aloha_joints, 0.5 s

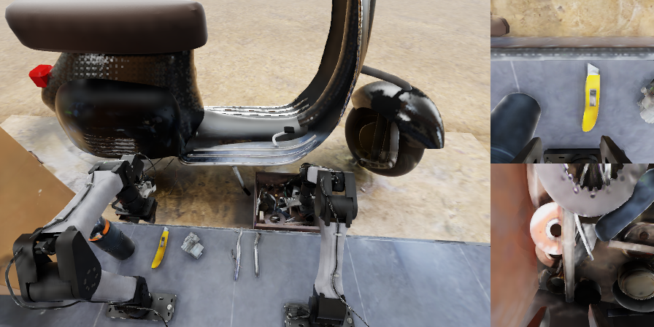R joints -1 138 93 -54 2 -97, 392 -278 83, -17 -1 -99, 98 10 -17, 34. L joints 7 82 67 -77 1 7, 227 300 289, -5 -1 -100, 0 -100 1, 52. Camera -87 -55 974, 65 4 -76, 6 -100 0
[0.118, 1.440, 1.174, -1.338, 0.012, 0.123, 0.56, -0.023, 2.406, 1.628, -0.946, 0.028, -1.698, 0.37]

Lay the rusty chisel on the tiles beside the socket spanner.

[0.118, 1.440, 1.174, -1.338, 0.012, 0.123, 0.56, -0.024, 2.429, 1.654, -0.965, 0.031, -1.720, 0.38]
